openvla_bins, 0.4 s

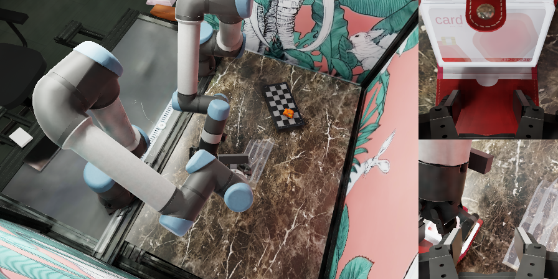R 70 92 1026, -3 -22 98, 100 -3 3, 49. L -31 124 1161, -24 83 51, 91 38 -19, 50. Camera 1135, 0 -46 -89

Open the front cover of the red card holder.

128 128 128 128 128 128 148 123 141 131 128 128 128 149
